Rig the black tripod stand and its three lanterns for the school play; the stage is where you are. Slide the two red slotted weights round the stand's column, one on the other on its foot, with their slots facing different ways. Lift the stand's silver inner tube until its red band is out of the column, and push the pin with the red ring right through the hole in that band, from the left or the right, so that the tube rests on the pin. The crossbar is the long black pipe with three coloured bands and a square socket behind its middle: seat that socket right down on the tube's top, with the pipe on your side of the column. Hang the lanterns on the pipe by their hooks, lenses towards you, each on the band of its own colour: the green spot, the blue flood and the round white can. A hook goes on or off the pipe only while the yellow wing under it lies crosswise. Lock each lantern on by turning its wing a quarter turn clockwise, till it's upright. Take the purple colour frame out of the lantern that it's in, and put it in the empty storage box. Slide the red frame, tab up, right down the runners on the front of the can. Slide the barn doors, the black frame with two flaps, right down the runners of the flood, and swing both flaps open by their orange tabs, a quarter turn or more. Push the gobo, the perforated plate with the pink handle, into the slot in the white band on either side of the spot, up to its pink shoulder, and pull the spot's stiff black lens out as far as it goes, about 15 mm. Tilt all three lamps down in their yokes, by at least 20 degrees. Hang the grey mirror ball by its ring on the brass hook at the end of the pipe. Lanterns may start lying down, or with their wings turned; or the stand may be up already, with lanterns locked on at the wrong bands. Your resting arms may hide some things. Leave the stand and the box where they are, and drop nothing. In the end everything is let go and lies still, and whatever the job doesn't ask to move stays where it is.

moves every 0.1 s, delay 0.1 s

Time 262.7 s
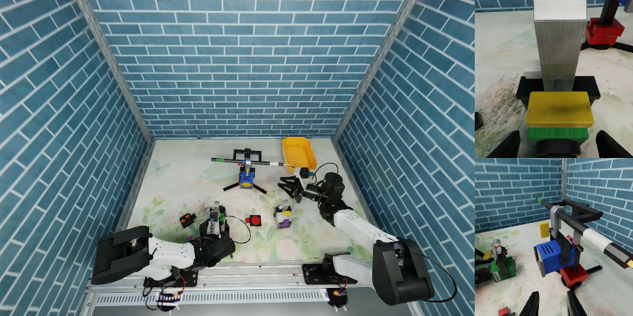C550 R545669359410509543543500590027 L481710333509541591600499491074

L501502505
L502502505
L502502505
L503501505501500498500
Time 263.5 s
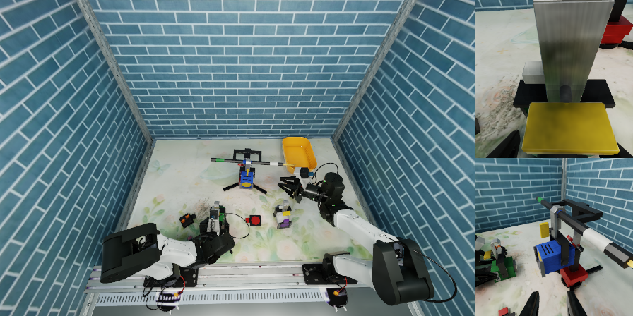C550 R545669359410509543543500590027 L481712336508541591600500492074

L502499502
L502499501
hold
hold
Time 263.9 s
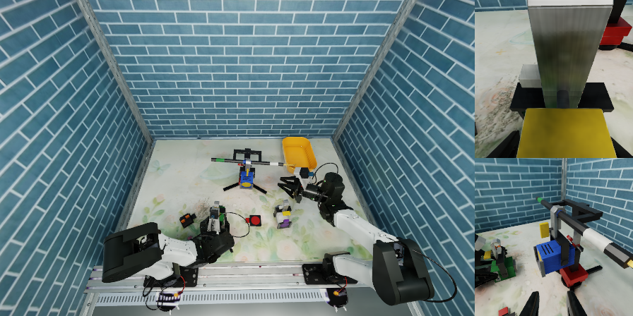C550 R545669359410509543543500590027 L481712337508541591600499491074

L501500500500500500460
L501500500500500500460
L501500500500500500460
L500500500500500500460
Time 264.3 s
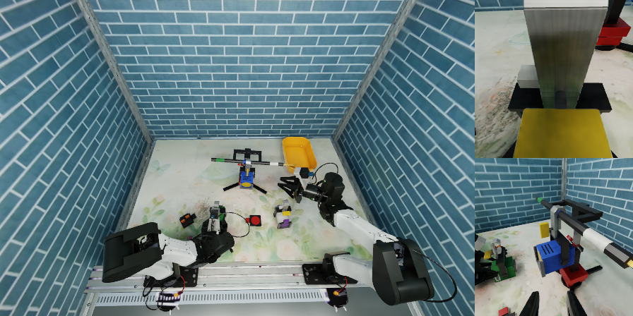C550 R545669359410509543543500590027 L481712337509541591600499491054

L500500500500500500460
L500500500500500500460
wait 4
L500495500
L500490500
L500480500
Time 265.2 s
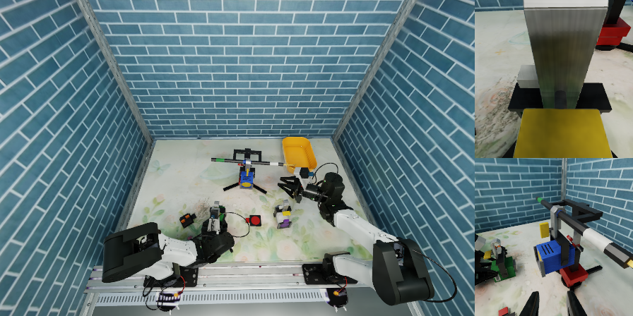C550 R545669359410509543543500590027 L481712336509541591600499491054

L501471501
L504457508
L507447514503499498490
L508440525503499499490
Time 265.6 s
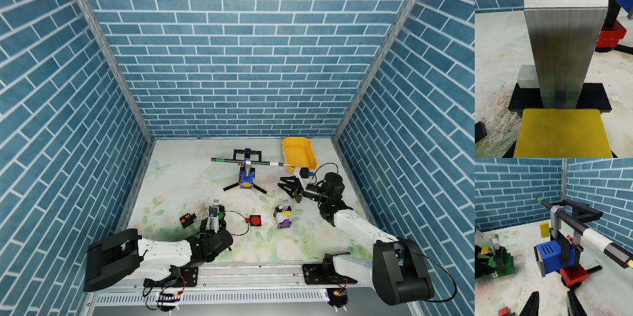C550 R545669359410509543543500590027 L481706336509544589599499490054

L510436533503500500490
L511438535503501501490
L513439534503503500490
L513453527503504499490
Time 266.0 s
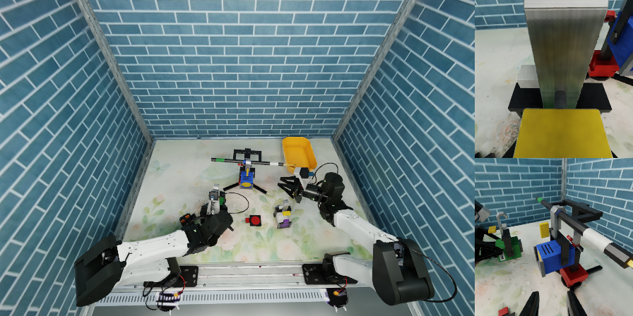C550 R545669359410509543543500590027 L482691346507544590600500492054

L511466522503503498490
L510477517503503498490
L509478515504502497490
L510473515505501495490
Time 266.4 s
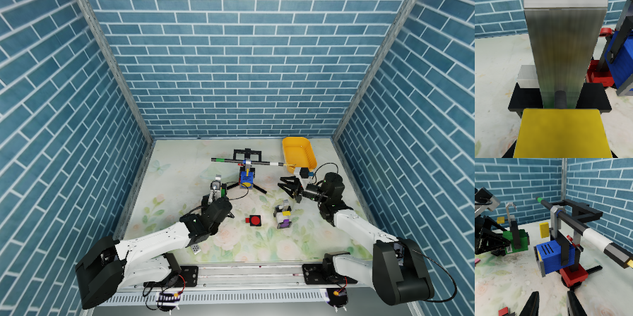C550 R545669359410509543543500590027 L483687351507547588599504490054

L511469514507500493490
L511469515508500493490
L510470516508500493490
L510470518508499492490
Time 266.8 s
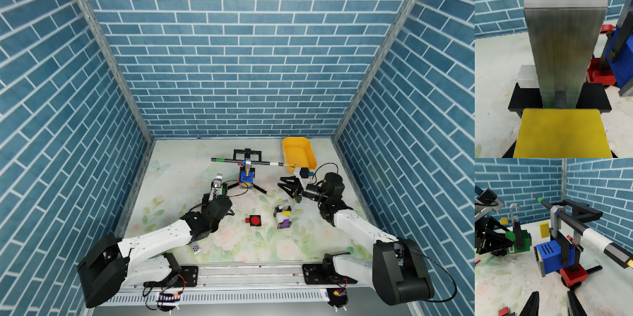C550 R545669359410509543543500590027 L482688353507549587599507488054

L511467517509499491490
L513465514510499490490
L512465512510499490490
L512465512510499490490
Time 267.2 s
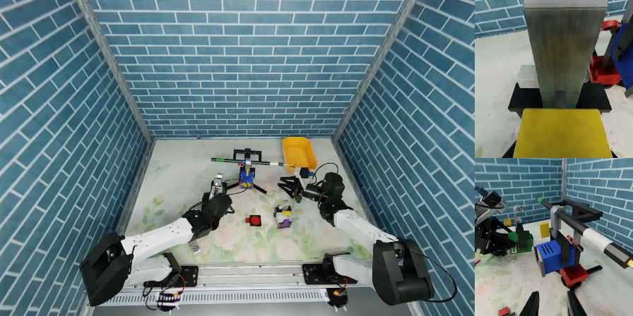C550 R545669359410509543543500590027 L482688354507549587599507488054

L512466512509499490490
L512466512509499490490
L511466511510499490490
L510467511510499490490
L510467511509499490490
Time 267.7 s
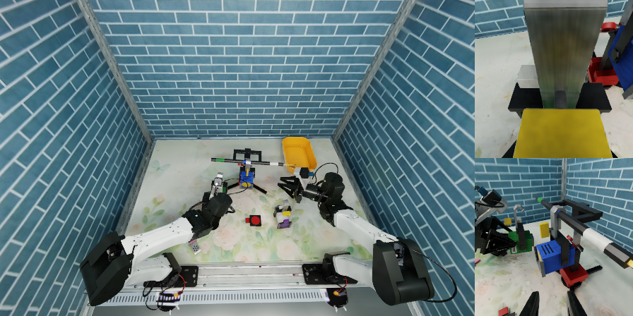C550 R545669359410509543543500590027 L483688355507549587599507488054

L510467511509499490490
L509468511509498490490
L509467510509498491490
L509467510509498491490
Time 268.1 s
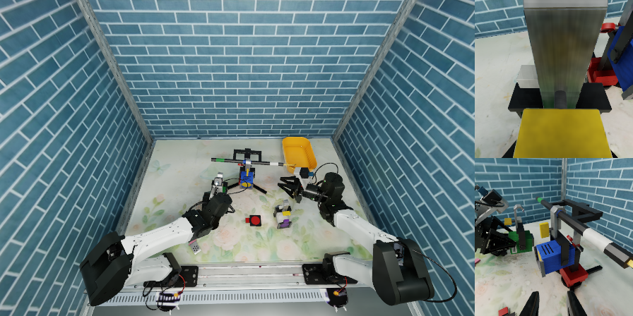C550 R545669359410509543543500590027 L483688355508549587599506487054

L509467510509498491490
L509467511509498491490
L509467510509498491490
L508471509509498491490
L506476507508498493490
L505478507507498493490
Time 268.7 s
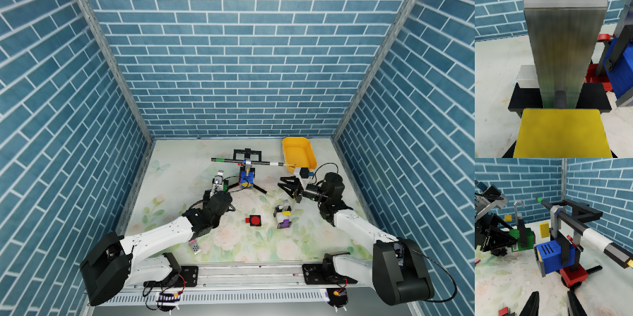C550 R545669359410509543543500590027 L484685356509547588599504488054

L504479506507498493490
L504479506507498493490
L504479506507498494490
L504479506507498494490
L504479506507498494490
L504479506507498494490
L504479506507498494490
L504480506506498494490
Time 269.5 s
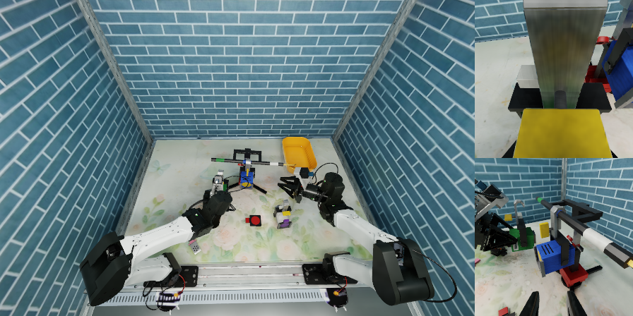C550 R545669359410509543543500590027 L484684356509546588599504488054

L503483505505499495490
L502487503504499496490
L501492501502500498490
L500493500
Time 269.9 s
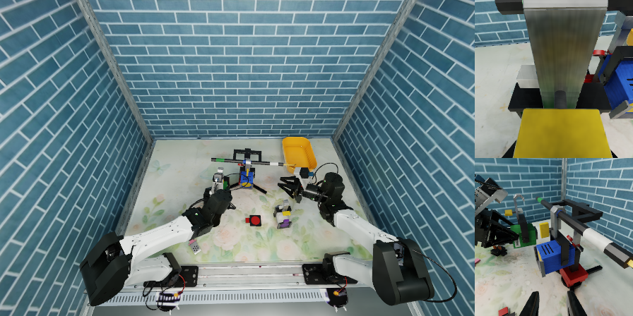C550 R545669359410509543543500590027 L485681357510543590599501489054

L500494500
L500494500
L500494500
L500494500
L500494500
L500494500
L500494500
L500495500
L500497500
hold
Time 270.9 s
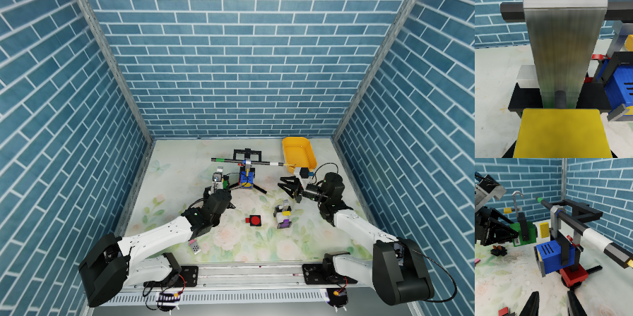C550 R545669359410509543543500590027 L485680357510542590599500489054

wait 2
L501500506
L501500512
L502501516
L504504517
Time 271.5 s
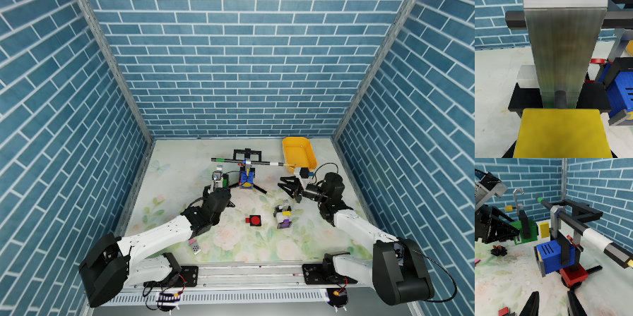C550 R545669359410509543543500590027 L485678359509541591600500490054

L506506511
L506505510
L507503510
L507503511
